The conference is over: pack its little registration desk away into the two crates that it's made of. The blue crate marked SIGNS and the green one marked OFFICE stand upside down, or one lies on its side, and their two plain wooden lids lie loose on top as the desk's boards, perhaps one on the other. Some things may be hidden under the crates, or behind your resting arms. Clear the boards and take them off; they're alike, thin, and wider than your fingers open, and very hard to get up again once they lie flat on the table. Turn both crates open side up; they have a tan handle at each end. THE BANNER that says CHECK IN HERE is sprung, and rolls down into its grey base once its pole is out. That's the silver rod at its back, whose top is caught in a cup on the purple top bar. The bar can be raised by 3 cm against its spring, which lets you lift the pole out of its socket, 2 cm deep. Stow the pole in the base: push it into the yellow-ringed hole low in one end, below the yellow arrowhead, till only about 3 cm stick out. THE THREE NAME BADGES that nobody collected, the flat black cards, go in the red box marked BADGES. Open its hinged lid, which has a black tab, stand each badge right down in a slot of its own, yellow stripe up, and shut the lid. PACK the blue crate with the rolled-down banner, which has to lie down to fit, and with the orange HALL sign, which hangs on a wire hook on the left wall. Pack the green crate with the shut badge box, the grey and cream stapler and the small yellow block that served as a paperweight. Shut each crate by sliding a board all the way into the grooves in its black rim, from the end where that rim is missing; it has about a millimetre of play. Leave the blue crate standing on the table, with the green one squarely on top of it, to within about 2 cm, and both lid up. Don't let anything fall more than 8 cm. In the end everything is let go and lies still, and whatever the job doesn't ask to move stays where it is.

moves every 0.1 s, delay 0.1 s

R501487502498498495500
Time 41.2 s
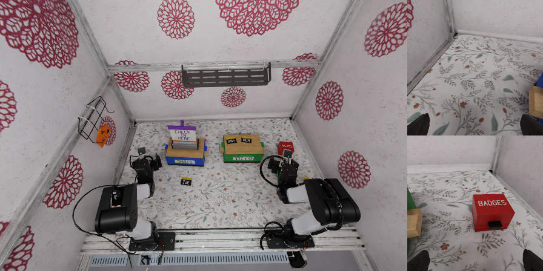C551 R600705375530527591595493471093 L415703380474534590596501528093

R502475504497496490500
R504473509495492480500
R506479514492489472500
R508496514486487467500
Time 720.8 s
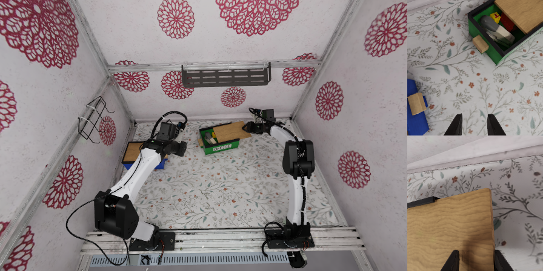C551 R556706430448565555584551520035 L467678377527578556592497460028

R483497497
R485497497
R487497498
R487498497
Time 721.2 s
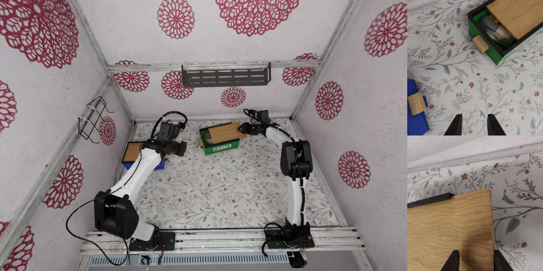C551 R550706429448565555584551519035 L467678377527578556592497460028

R489497498
R489497498
R491498498
R491498497
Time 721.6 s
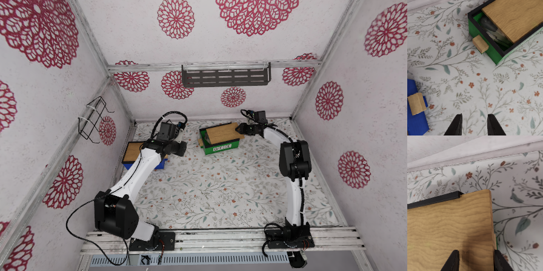C551 R547706428448565555584550519035 L467678377527578556592497460028

R490498497
R490497497
R491498497
R494498498
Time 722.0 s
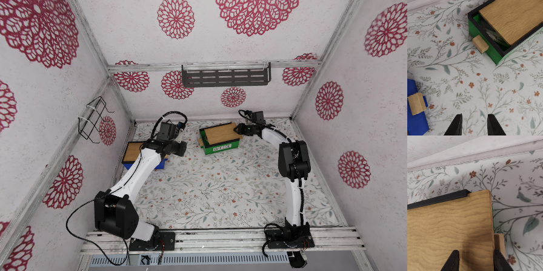C551 R544706427448565555584550519035 L467678377527578556592497460028

R497498498
R499498499
R499498499
R499498499
R499498499
R499498499
R499498499
R499498499
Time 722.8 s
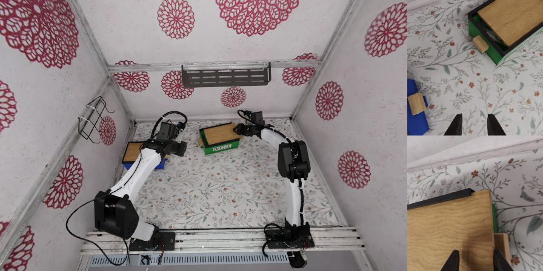C551 R543706427448565556584551519035 L467678377527578556592497460028

R499498500
R499498500
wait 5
R499499501502500495500
R499500501503500489500
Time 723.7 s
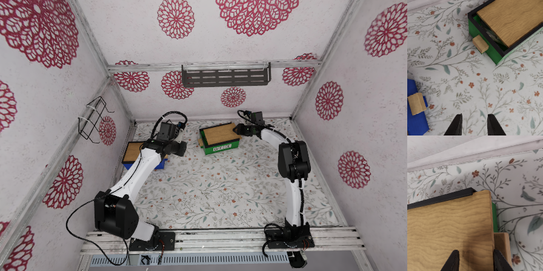C551 R543706427449565556584550519035 L467678377527578556592497460028

R499501500504500484500
R499502500505500480500
R501501501505500479500
R503501502505500478500
